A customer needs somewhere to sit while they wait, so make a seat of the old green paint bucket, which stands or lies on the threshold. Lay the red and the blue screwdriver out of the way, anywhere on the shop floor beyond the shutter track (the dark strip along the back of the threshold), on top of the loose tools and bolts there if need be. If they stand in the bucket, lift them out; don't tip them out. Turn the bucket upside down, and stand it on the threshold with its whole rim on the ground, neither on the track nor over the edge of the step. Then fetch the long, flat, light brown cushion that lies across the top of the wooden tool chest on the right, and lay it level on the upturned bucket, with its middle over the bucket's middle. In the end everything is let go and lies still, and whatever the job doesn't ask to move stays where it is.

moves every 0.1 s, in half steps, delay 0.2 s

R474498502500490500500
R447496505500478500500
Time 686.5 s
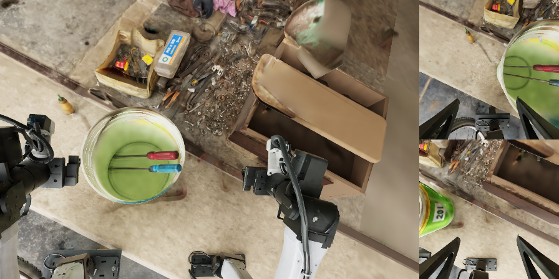C566 R572651287500587549600498502092 L442651286503588548600497498092

R405492507500462500492
R381488509502454502492
R363482509504448502488
R358474511506446503492
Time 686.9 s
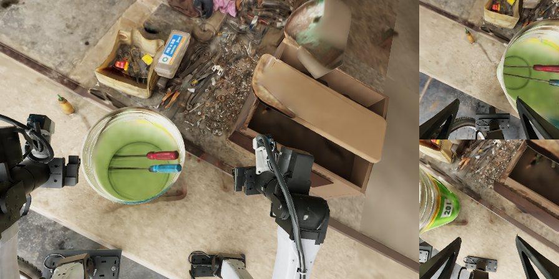C566 R564652288495588548599499513088 L442651286503588548600497498092

R356472513508446503489
R358474511508446503492
R367478510506450503488
R375478510506450503491
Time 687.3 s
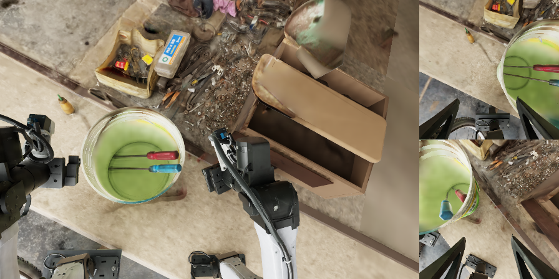C566 R536651290479588542588499548071 L442651286503588548600497498092

R379480509506450503488
R377482507506448501492
R377486503506448501500
R377490503506448501500
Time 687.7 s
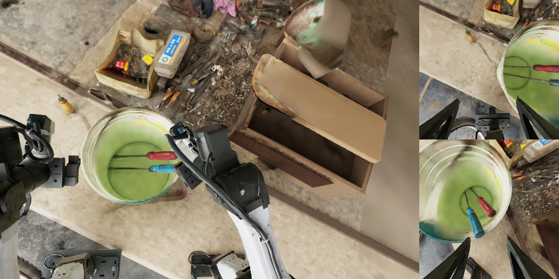C566 R518651292470588536574498567057 L442651286503588548600497498092

R404496499504454500500
R428500497502458498500
R464504495502464496500
R482506494504466496500
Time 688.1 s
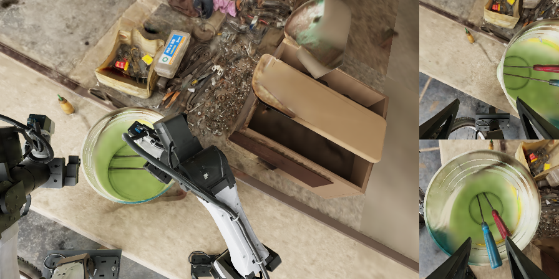C566 R497653293463589526552497585054 L442651286503588548600497498092

R505510490503468494500
R521518490501470492500
R517518490499478494500
R513504491500486498500
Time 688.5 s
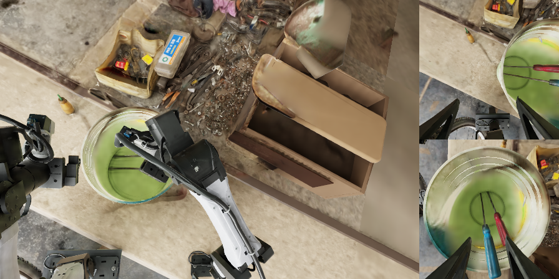C566 R495656292464591521538494592054 L442651286503588548600497498092

R503488490502492502500
R501486490502494504500
R501486492502496504500
R501486492502496504500
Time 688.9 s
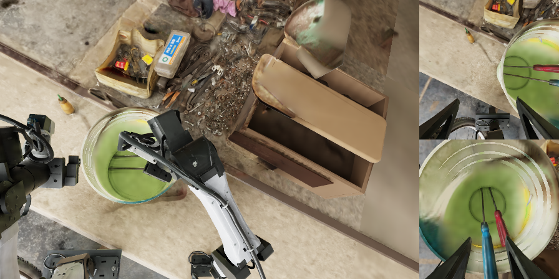C566 R497659292466592518532494595054 L442651286503588548600497498092

R503486492
R503486494
R502488496
R502490498
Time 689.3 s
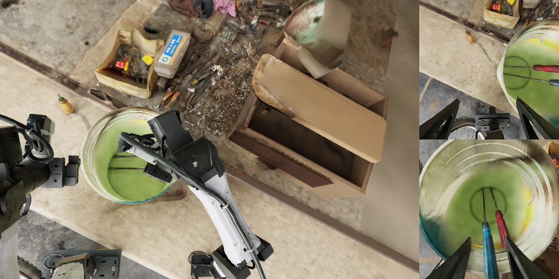C566 R497658291465592517530494595054 L442651286503588548600497498092

R500494500
hold
hold
hold
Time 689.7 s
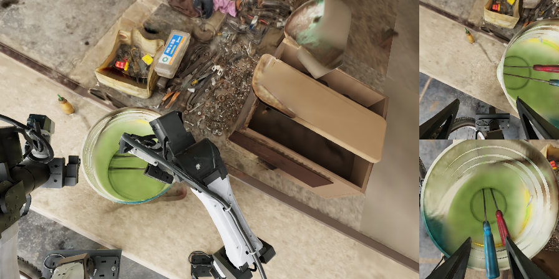C566 R497657291464592517530494595054 L442651286503588548600497498092

R520516496495494493500
R541536490489486487500
R549554488486480483500
R546566484484476480500
R523564488489480487500
R505560492495486493500
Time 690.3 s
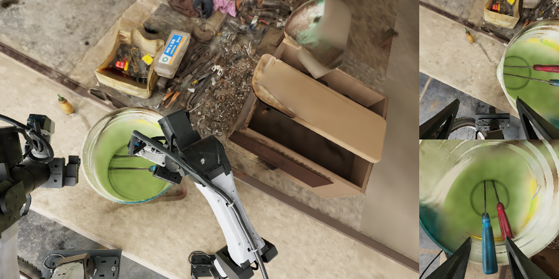C566 R503662290469595511526497597054 L442651286503588548600497498092

R498538496498492498460
R499520494498496498460
R499510494498498498468
R498508496500498498474
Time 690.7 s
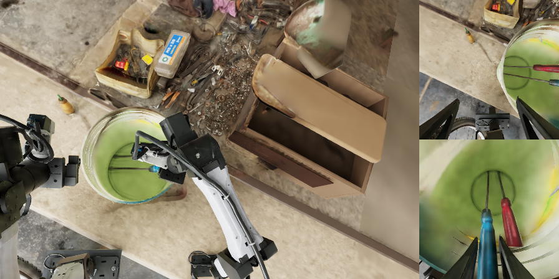C566 R505670289473596505520500598030 L442651286503588548600497498092

R498508496500498498474
R500508496498498498474
R500508498
R500508498
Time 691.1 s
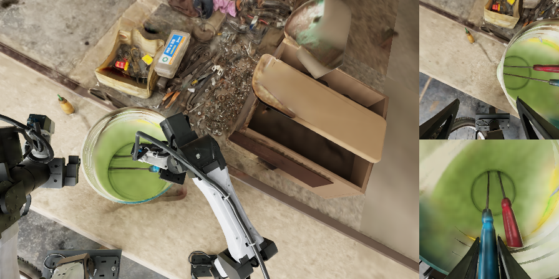C566 R505670289473596506519500598027 L442651286503588548600497498092

R500508498
R502508498
R502508498
R502508498
R502506500
R502506500
R498492500506498499490
R496476502512496497490
R498460500521494494490
R498444502529492495490
R500428504537490495490
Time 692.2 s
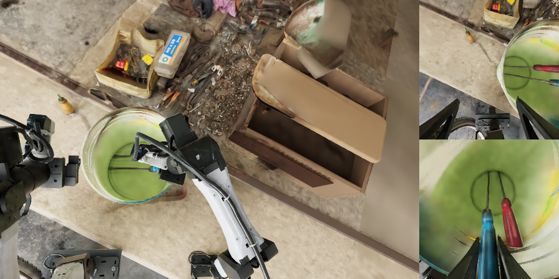C566 R505670289473596507518498598027 L442651286503588548600497498092

R506414505541490496490
R510402501544490498490
R514400499544490498490
R521398494544490498490
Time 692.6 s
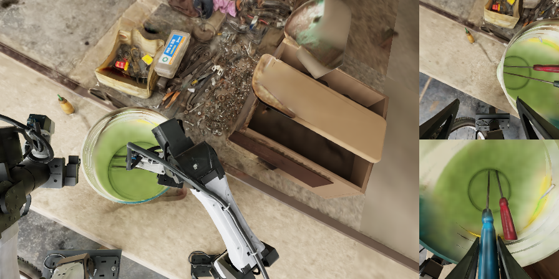C566 R505665288479596516512487598027 L442651286503588548600497498092

R525396490546490500490
R534394483546490500490
R542390478548492502490
R551386473548492504490
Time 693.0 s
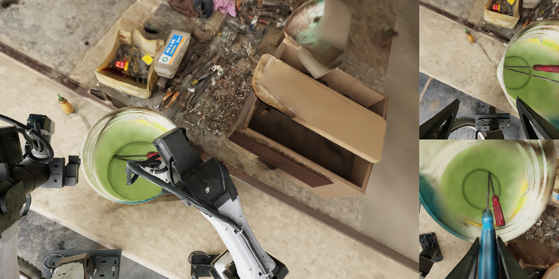C566 R508656286480594529506472596027 L442651286503588548600497498092

R557386467548494506490
R562384462551496511490
R562382458553498515490
R554390461551500517490
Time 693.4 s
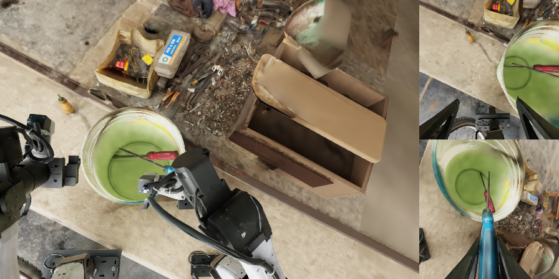C566 R516640280477584548502451587027 L442651286503588548600497498092

R545404468545504516490
R530428483533504511490
R521446492525506508490
R510462501518504506490
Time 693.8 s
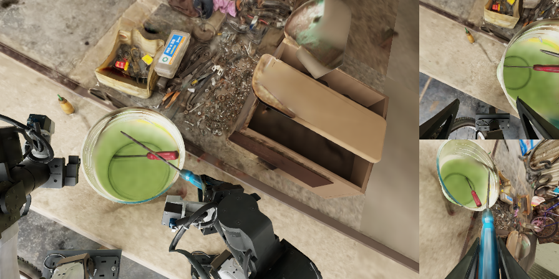C566 R525623273469567567507431572027 L442651286503588548600497498092

R506470503514504505490
R504478502510502505490
R502478502510502505490
R502478500508502505490
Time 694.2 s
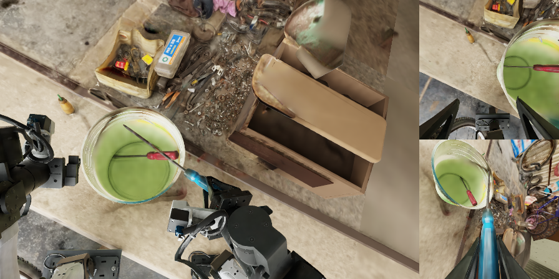C566 R526620272469563571509427568027 L442651286503588548600497498092

R502478500508502505490
R502480500508502505490
R502480500507502507490
R504484498506500505490
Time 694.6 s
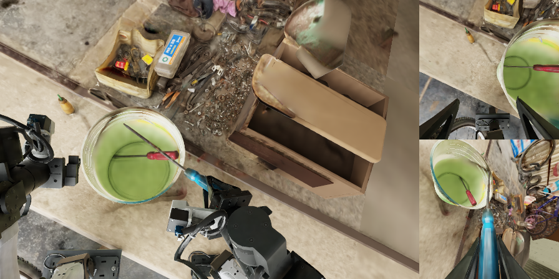C566 R526620272470562572509426567027 L442651286503588548600497498092

R504488496
R502492498
hold
hold
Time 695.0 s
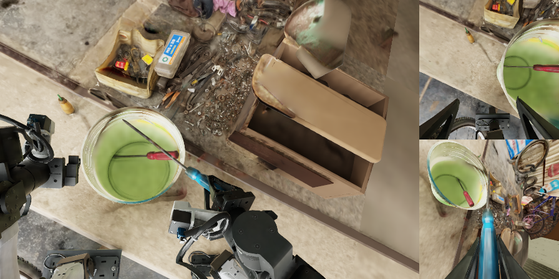C566 R527618272469559574510425565027 L442651286503588548600497498092

hold
R503504528501510506490
R509508555503520514490
R519524596500536522490
R525546621495544528490
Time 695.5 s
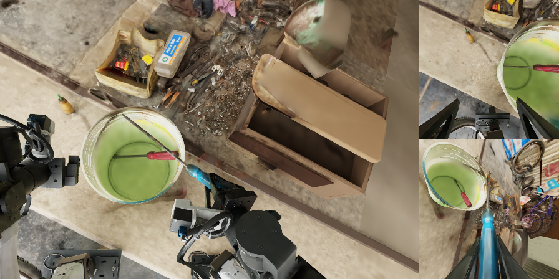C566 R527616275469556577515423562027 L442651286503588548600497498092

R527562637491548533490
R527576643489548537490
R527590643486548541490
R527596641486548543490
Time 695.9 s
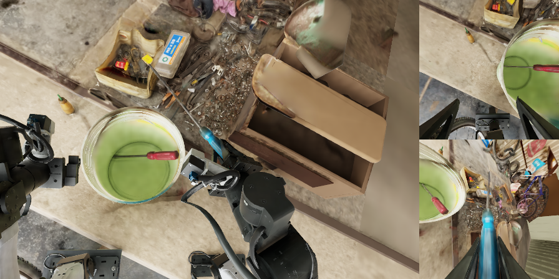C566 R532616292480546586538423551027 L442651286503588548600497498092

R530606635488548543490
R532610633490550543490
R537622626490552543490
R541626622492554545490
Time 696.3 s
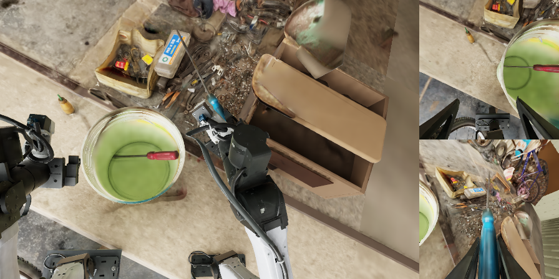C566 R537627320493543590568436536027 L442651286503588548600497498092

R545634617492554545490
R548638613494552546490
R551646605496552548490
R553652597496550548490
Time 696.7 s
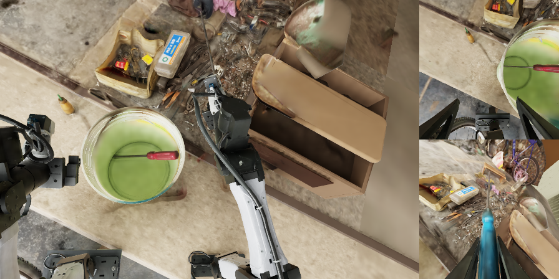C566 R541640339504542591585451519027 L442651286503588548600497498092

R553660579498550546490
R554664567500552544490
R548664541500552538490
R544662520503552534490
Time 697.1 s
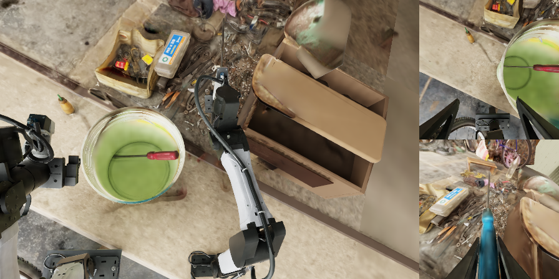C566 R548662359517542589597475494027 L442651286503588548600497498092

R540660500502546526490
R535656489502542522490
R528658482499534516490
R524660478495528510490
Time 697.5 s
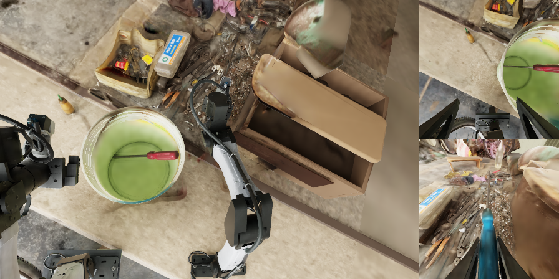C566 R553682365529540587596493472027 L442651286503588548600497498092

R518654478491520505490
R512648475492514503490
R508622477492510501490
R506604476490506499490
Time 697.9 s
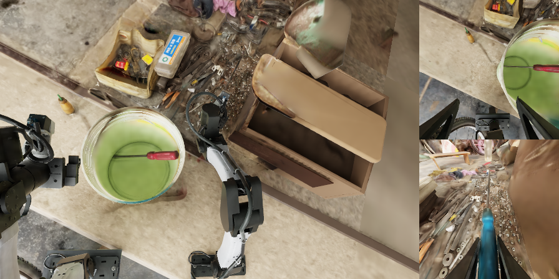C566 R557700364536540584592499461027 L442651286503588548600497498092

R504588478490506499490
R504582478490504499490
R504570478490504499490
R502558478490504499490
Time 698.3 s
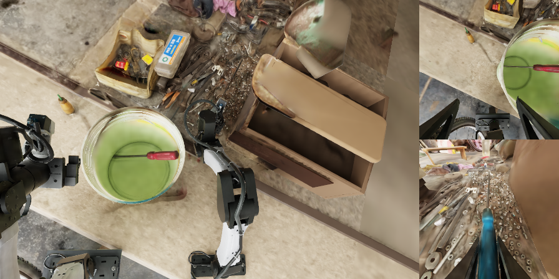C566 R557713364538541583591501459027 L442651286503588548600497498092

R502544480492504499527
R502538480492504499527
R502540480492504497521
R502542480490502497500
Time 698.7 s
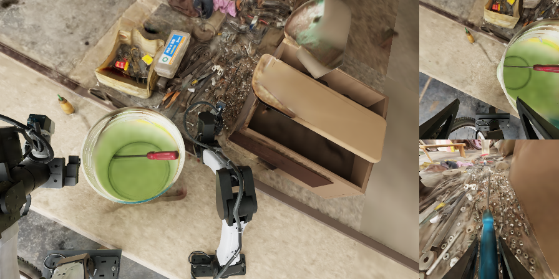C566 R557716363538541583591501458042 L442651286503588548600497498092

R502540480490502497500
R501534486492500499500
R501520492
R500508496
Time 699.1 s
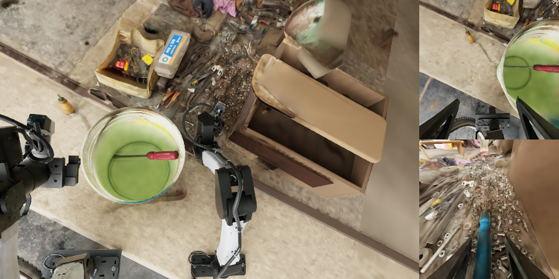C566 R558719362539543582590499457052 L442651286503588548600497498092

hold
hold
hold
hold
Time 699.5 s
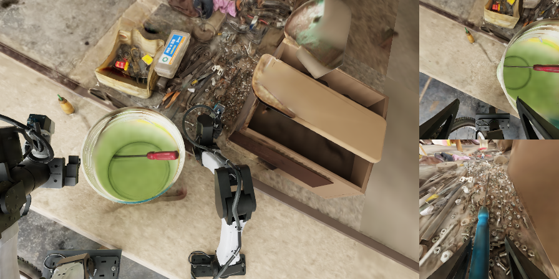C566 R558721361539544581590498457052 L442651286503588548600497498092

R493474493
R487448487500498500500
R475410488500486498500
R466366495506476499500
R459338508510464497500
R453332512509454495500
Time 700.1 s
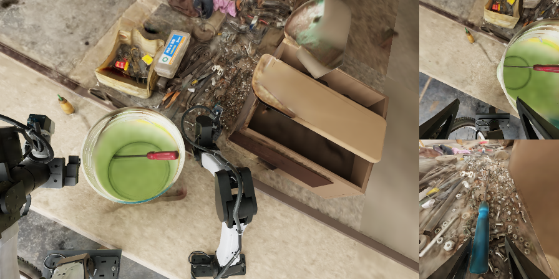C566 R556719358538548579591495460052 L442651286503588548600497498092

R451338510505446490500
R453332510505442486500
R455312506511440485500
R464292501516442483500
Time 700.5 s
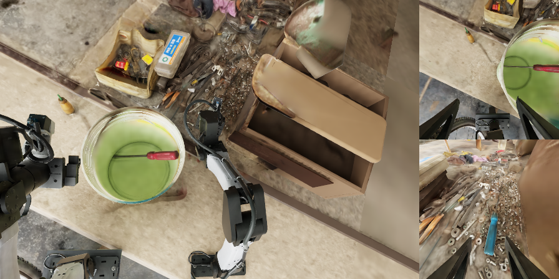C566 R551704357524549583597493476052 L442651286503588548600497498092

R469276483514442479500
R467268471512440477500
R462270458514440475500
R458276450517442473500
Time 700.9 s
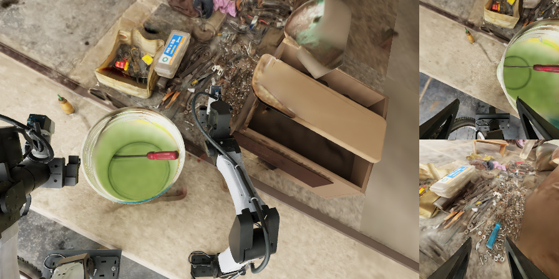C566 R544681354503554584598483507052 L442651286503588548600497498092

R452298437513444471500
R446316431511446469500
R437338422509446469500
R426354415509444469500
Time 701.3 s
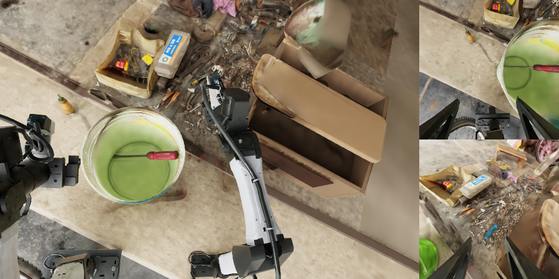C566 R540659346490559580592474531052 L442651286503588548600497498092

R418390408503442464500
R414426408500442460500
R408474411492442455500
R411504415488444453500
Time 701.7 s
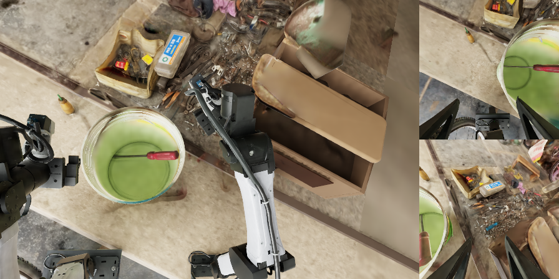C566 R527638329479567571571461558052 L442651286503588548600497498092

R417532420486444451500
R423550425487446449500
R432572429485448446500
R440586436485450446500
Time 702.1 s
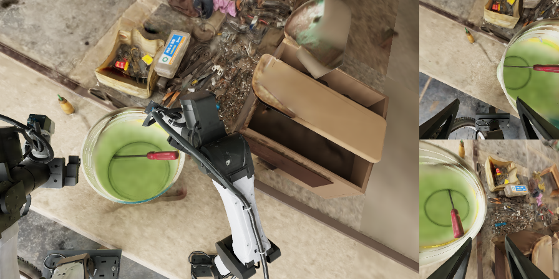C566 R510644312477582553538458582052 L442651286503588548600497498092

R458604452485458450500
R471618465482464452500
R487598485487474467500
R494574497492482477500
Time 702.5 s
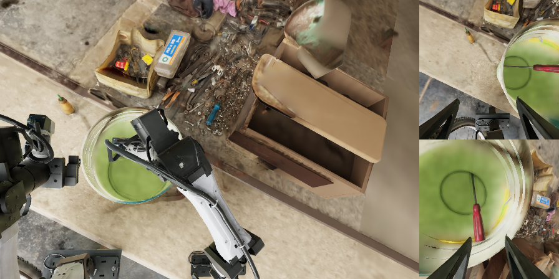C566 R499661301489592538503463593052 L442651286503588548600497498092

R502534502499490488500
R502510500501492494500
R500498498502494498500
hold
